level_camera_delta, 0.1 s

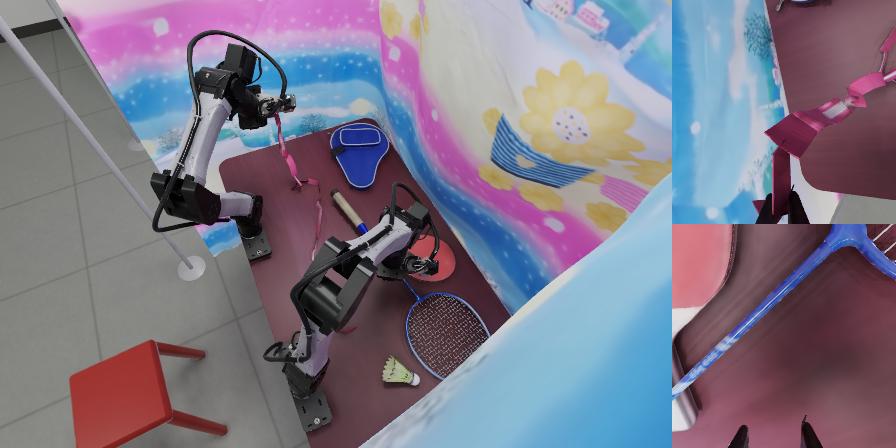R 136 884 400, 0 100 0, -16 0 -99, 26. L -199 672 764, 16 82 55, 12 54 -83, 6. Camera 956, 0 85 53, 100 0 0

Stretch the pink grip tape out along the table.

R478484467501435496501 L500500500500500500498
